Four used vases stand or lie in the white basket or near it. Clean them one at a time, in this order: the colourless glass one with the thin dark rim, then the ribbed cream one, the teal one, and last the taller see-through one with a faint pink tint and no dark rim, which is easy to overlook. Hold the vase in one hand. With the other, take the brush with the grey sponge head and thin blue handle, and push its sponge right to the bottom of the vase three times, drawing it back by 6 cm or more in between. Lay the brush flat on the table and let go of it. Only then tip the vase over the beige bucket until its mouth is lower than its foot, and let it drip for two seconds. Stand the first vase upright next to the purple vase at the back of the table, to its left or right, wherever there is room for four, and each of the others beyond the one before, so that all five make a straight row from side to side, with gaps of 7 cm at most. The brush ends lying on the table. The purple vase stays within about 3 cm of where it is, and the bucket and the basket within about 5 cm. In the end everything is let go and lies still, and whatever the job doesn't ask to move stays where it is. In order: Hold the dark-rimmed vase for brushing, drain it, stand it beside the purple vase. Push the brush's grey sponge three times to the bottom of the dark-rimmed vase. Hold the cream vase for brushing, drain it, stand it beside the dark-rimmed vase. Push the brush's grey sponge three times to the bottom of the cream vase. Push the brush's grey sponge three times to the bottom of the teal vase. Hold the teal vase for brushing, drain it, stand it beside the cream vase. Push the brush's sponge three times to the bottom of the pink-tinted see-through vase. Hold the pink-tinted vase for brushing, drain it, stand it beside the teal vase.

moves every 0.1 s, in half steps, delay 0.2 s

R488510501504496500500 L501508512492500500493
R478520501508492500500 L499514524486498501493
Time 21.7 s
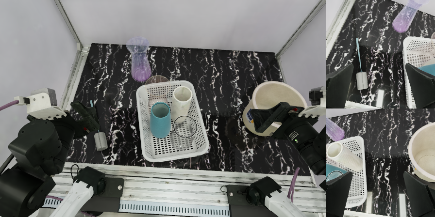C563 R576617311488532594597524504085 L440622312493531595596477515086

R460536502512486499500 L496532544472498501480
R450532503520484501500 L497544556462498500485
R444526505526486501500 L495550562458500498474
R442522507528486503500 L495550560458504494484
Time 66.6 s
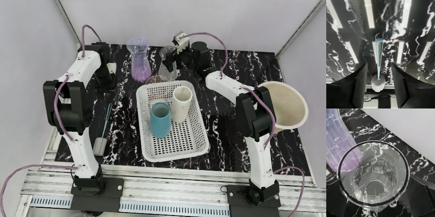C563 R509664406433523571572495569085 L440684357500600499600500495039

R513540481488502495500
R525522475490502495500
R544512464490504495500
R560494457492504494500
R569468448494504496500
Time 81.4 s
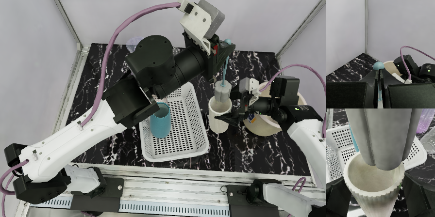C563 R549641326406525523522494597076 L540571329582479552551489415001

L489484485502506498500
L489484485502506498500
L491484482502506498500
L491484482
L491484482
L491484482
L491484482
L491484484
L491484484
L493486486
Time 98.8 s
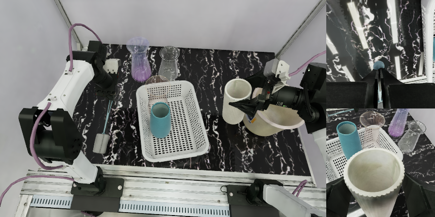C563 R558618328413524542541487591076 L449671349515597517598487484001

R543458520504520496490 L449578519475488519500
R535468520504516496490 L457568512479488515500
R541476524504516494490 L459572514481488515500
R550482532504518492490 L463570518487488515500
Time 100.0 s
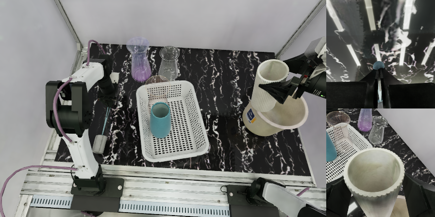C563 R578603334430526566561475575076 L440697353501600501600500492006

R578514528510520467490 L489528481490492503500
R576524528510518465490 L489504483490492503500
R574532528508518464490 L487480487492492502500
R576526530516518457490 L489458487492494502500
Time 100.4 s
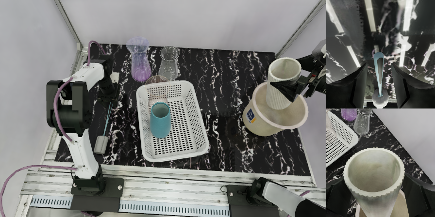C563 R588604335439531573564465568076 L440697354501600502600500492038

R578520532522518451490 L490438491494494502500
R582526534523520445490 L494436494490492503500
R584526532527522439490 L496440492486492503500
R578524530529522434490 L498448494486492503500
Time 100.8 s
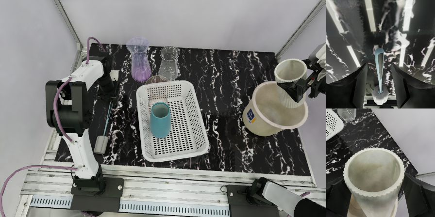C563 R595608338450537578562452563076 L440692356500600502600500492038

R572520528529520432490 L499464488484492503500
R568514529527520431490 L501488482484494501500
R566512531527518431490 L501504482488496501500
R560510529527518431490 L501514482488498501500
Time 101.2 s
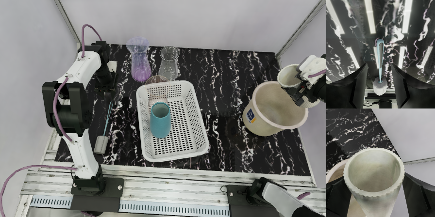C563 R603615338466542584553435554076 L441682359500600505600500494038

R559506527527520431490 L501514484490498501500
R555500523527522431490 L501514484490498501500
R553492523529522430490 L499514484490498501500
R551486519529522430490 L499514482488496501500
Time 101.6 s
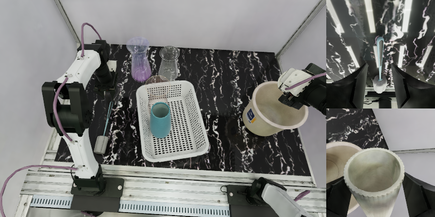C563 R608621339482545587537421549076 L440682359500600504600500494038

R551484517527524431490 L499514482488496501500
R549478516527524431490 L499514482488498501500
R547474514527526431490 L499514484490498501500
R549472510527528433490 L499514484490498501500
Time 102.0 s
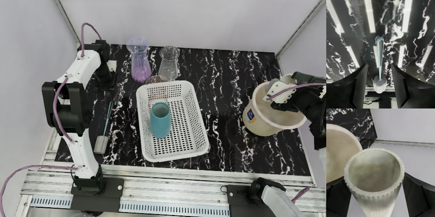C563 R610626340497544590518412543076 L440682359500600504600500494038

R548470506527530433490 L501514484490498501500
R550464503527530435490 L501514482488498501500
R550460501527530435490 L499514482488498501500
R554458499527530437490 L499514482488496501500
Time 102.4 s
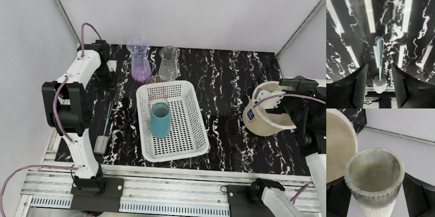C563 R612630340513539591498408539076 L440682359500600504600500494038

R556458495527532439490 L499514484490496501500
R556460495523530447490 L499516484490498501500
R550458495522526453490 L499514484490498501500
R540454498520522465490 L499514482488498501500
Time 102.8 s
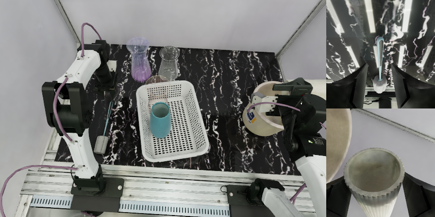C563 R618632339529530591480409537076 L440682359500600504600500494038

R530462498517516475490 L501514482488498501500
R520476501509512486490 L501514482488498501500
R516490501504508492490 L501514484490498501500
R512500501500508494490 L499514484490496501500
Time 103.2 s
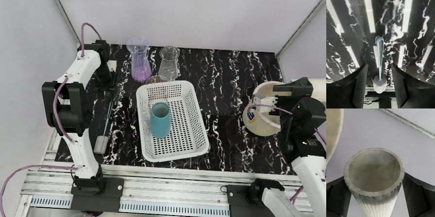C563 R620629339534524591473410534076 L440682359500600504600500494038

R512504503498506496490 L499514484490496501500
R512502503500506496490 L499514482488496501500
R512498503502506496490 L499514482488498501500
R512494503504506496490 L499514482488498501500
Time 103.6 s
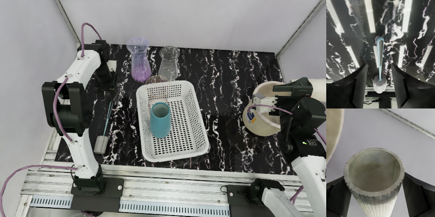C563 R620630339534525590473411535076 L440682359500600504600500494038

R512492503504508496490 L499514484490498501500
R512492503504508494490 L501514484490498501500
R512492503504508494490 L501516484490498501500
R512490503504508494490 L501514484488498501500
R514490503504508494490 L499516482488496501500
R514490503504508494490 L499514482488496501500
R514490503506508494490 L499514484490496501500
R512488503506508494490 L499514484490498501500
R512488503506508494490 L499514484490498501500
R514488503506508494490 L499514484490498501500
R514488503506508494490 L499514482488498501500
R514488503506508494490 L499514482488498501500
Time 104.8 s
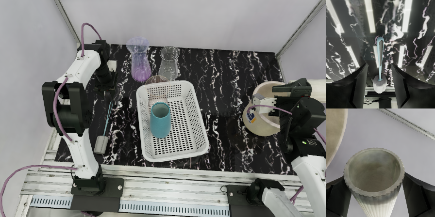C563 R620631339534526590473411536076 L440682359500600504600500494038

R512488503506508494490 L501514484490498501500
R512488503506508494490 L501514486490498501500
R512488503506508494490 L501514486490498501500
R514488503506508494490 L499514486490498501500
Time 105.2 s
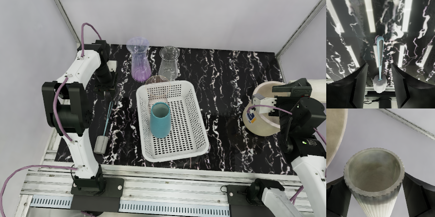C563 R620631339534526590473411536076 L440682359500600504600500494038

R514488503506508494490 L499514486490496501500
R514488503506508494490 L499514486490496501500
R512484501508506494490 L499514486490498501500
R512484501508506494490 L499514486490498501500
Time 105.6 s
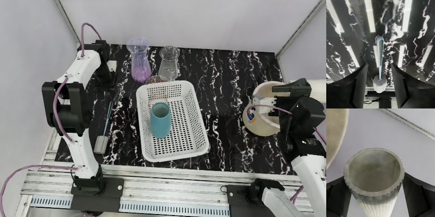C563 R620632339534527590473411537076 L440682359500600504600500494038

R512484501508506494490 L499514486490498501500
R510484501508506494490 L499514486490498501500
R510484501508506494490 L501514486490498501500
R510486501506506496490 L501514488492498500500
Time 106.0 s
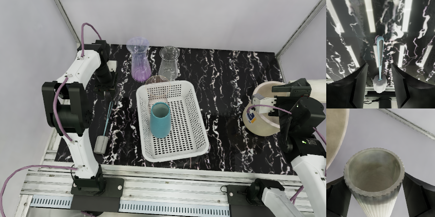C563 R620631340534526590473411536076 L440682358500600503600500494038

R510490501504506496490 L501510490494498500500
R510490501504506496490 L500506492
R510490501504506496490 L500504492
R508490502504506496490 L500504492
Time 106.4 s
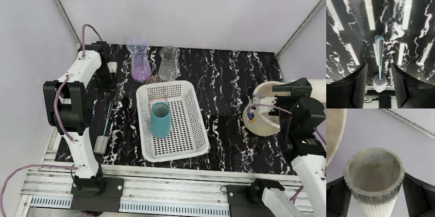C563 R620631340535526590473411536076 L440683358500600501600500494038

R508488502504504496490 L500504492
R508488502504504496490 L500504492
R492494502502498508490 L500504492
R474500505499490520490 L502504494
R464496510500488534490 L500504494
R461486516504490544490 L500504494
R459466522511490550490 L500504496
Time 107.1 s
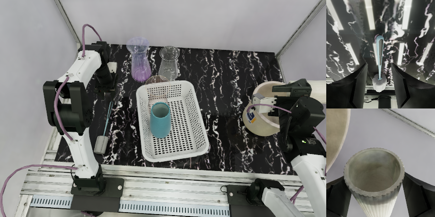C563 R620633339534529590476410538076 L441683357500600501600500494038

R459462526513492553490 L500504496
R460462532511492556490 L500504496
R458460536511490556490 L500504496
R454456544511488556490 L500504496
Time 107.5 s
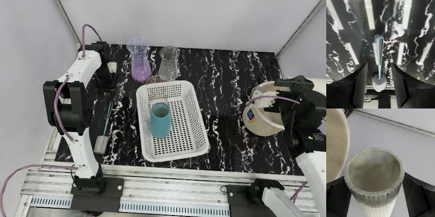C563 R615629342523532592499406533076 L441683357500600501600500494038

R451454551513486555490 L500504496
R443446563515486555490 L500504496
R434438573519484555490 L500504498
R428434576521484549490
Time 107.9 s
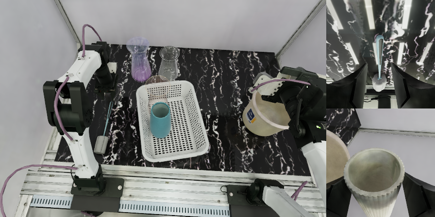C563 R609624349511533594522407530076 L441683357500600500600500495038

R428432574524484545490
R432426572526486541490
R430430572526488539490
R426434572524490539490
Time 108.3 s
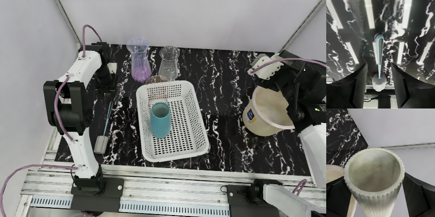C563 R600620360498530595540413528076 L441684357500600500600500495038

R421444568522490537490
R419452566518492539490
R421456564518494539490
R423458564518496539490
